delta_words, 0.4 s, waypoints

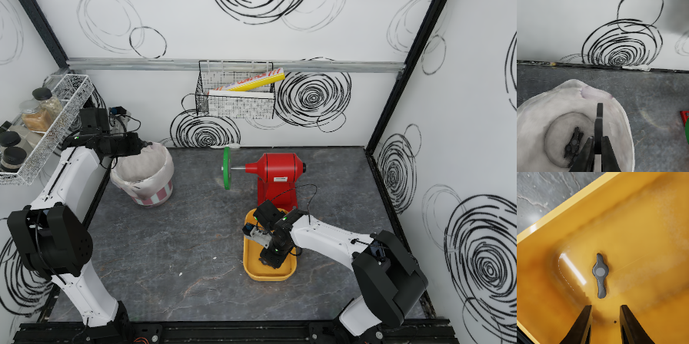R 50 813 346, -16 98 10, 52 0 86, 27. L -382 625 643, 19 66 73, 97 -22 -5, 8. Camera 883, 1 76 64, 100 -1 0

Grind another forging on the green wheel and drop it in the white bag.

R right 7 down 1 near 8 tipnear 2 ccw 1 tipright 2 open 1 L left 16 down 28 near 2 tipnear 5 ccw 4 tipleft 2 close 8
